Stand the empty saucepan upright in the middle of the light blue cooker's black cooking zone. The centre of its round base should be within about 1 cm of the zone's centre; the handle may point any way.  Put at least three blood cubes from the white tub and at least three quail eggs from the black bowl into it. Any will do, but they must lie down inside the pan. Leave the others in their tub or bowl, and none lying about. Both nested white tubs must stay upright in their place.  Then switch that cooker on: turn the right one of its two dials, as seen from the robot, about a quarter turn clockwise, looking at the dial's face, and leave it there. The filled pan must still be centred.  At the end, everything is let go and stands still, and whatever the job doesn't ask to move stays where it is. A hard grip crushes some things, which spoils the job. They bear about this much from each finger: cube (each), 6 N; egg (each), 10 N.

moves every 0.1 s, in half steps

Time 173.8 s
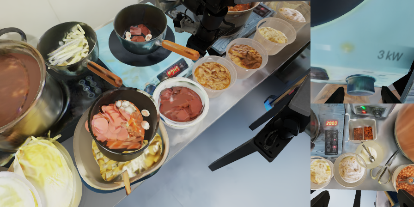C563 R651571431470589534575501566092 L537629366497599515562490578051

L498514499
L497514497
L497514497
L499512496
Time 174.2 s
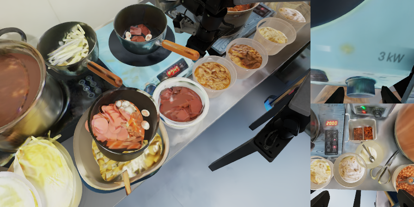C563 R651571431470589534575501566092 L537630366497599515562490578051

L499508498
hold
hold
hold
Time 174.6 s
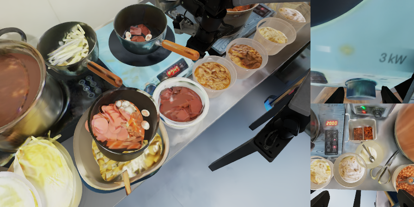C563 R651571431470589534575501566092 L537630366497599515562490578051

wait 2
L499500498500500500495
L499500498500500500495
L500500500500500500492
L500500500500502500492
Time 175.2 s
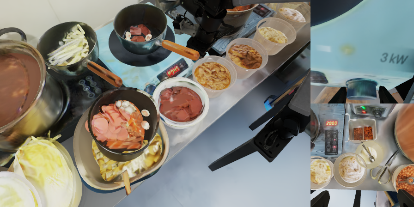C563 R651571431470589534575501566092 L537631366497599514562491578043

L500500500500502500492
L501498502501502498492
L503498503501502498495
L503498503501502498495
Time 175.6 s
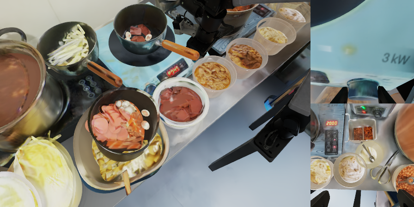C563 R651571431470589534575501566092 L537631365497599514562491578042

L503498503499514504506
L503498503495528512500
L502498501491540519500
L500498500489550526500
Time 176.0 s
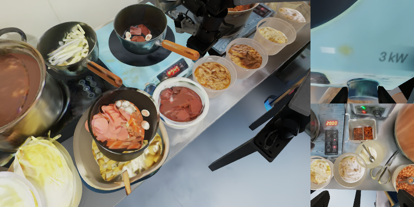C563 R651571431470589534575501566092 L537631366494599512569496573042

L502500499489554528500
L502500499489556528500
L499500498487556529500
L499500498487556527500
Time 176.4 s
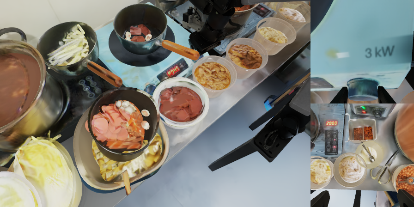C563 R651571431470589534575501566092 L537631366484598509584508554042

L499502496487556527500
L499502496487556527500
L499502496486556525500
L498502494486556525500
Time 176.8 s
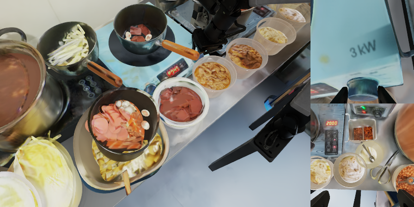C563 R651571431470589534575501566092 L538631366476597509593520531042

L496502495488540518500
L496502495493526512500
L496502495496516507500
L497502497497512505500
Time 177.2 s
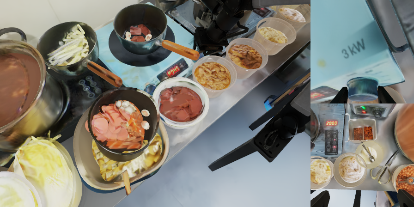C563 R651571431470589534575501566092 L538631366473596510595525519042

L497502497497508505500
L497502497499506504500
L497502497499506504500
L497502497499506504500
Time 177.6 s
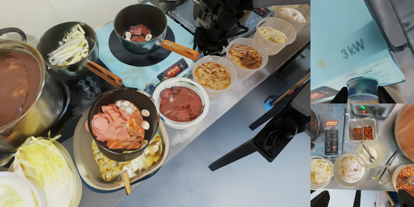C563 R651571431470589534575501566092 L538631366473596510595525518042

L497502497499506504514
L497502497499506504511
L497500497499504504506
L496494499
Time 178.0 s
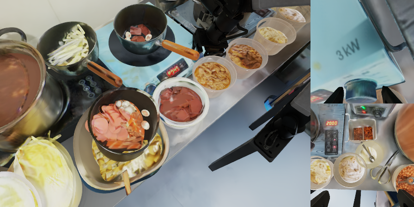C563 R651571431470589534575501566092 L538632366473596510595526515053

L496492499
L498492499
L498492499503484497500
L498492499507470490500
L496492499510458485500
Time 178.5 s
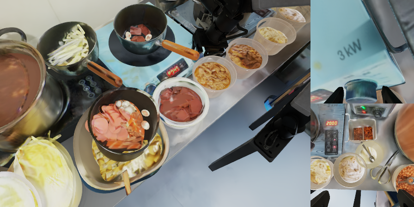C563 R651571431470589534575501566092 L538632366473596510595525520053

L496490499512450478500
L496492501512446476500
L501498502513444471500
L504502501512444469500
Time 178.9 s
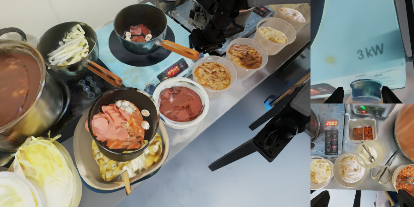C563 R651571431470589534575501566092 L536630366478597511589516542053

L506502500512444468500
L506500500511444466500
L506500500513446467500
L506500500513446465500
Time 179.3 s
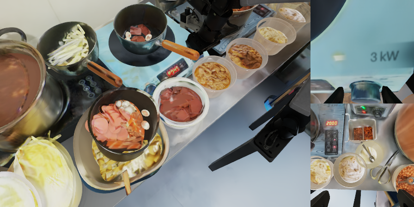C563 R651571431470589534575501566092 L536630366487598513578502562053

L508500500513446465500
L507498504509460473500
L509498504505472480500
L509498504502482485500
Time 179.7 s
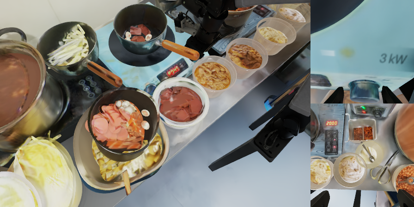C563 R651571431470589534575501566092 L536631366493599516567493574053

L507498504501488489500
L505498503501490489500
L503498503500492492500
L502500501500492492500
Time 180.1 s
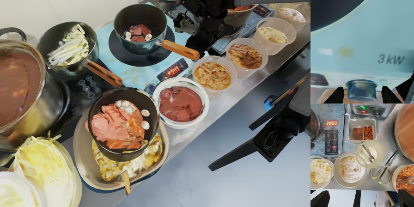C563 R651571431470589534575501566092 L537630366496599516564491576053

L502500499498496494500
hold
hold
hold
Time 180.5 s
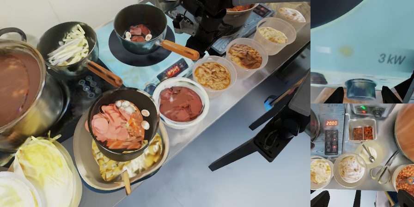C563 R651571431470589534575501566092 L537630366498599515563490577053

hold
hold
L498500501501500502495
L498500501501500502495
L498500501501500502492
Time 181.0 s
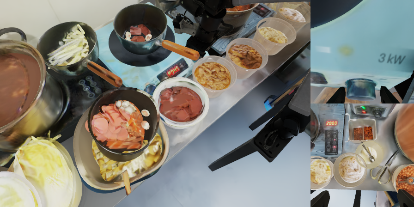C563 R651571431470589534575501566092 L537630366498599515563490577047

L498500501501500502492
L498500501501500502492
L501500502501500502492
L501500504501502502492
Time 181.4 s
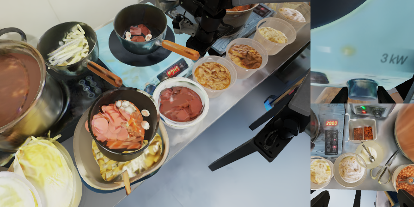C563 R651571431470589534575501566092 L537630366497599515562490577041

L503500503500502500495
L502502501500500500495
L502502499496514507506
L502502499494526514500
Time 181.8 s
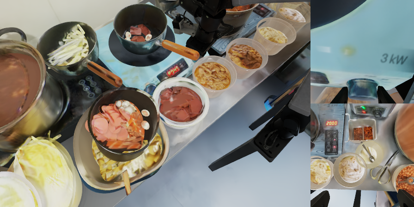C563 R651571431470589534575501566092 L537630366497599515563490577041

L504502499490538522500
L504502499487548527500
L503502497487554529500
L503502497487556529500
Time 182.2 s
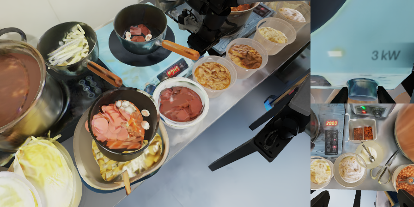C563 R651571431470589534575501566092 L537630366489599511577501564041

L503504495487556527500
L503504495485556527500
L500504494485558527500
L500504494485558527500
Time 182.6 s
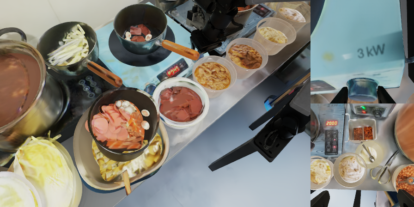C563 R651571431470589534575501566092 L538630366480598509589514544041

L500504494484558525500
L500504492484558525500
L498504492488544518500
L498504492491530513500
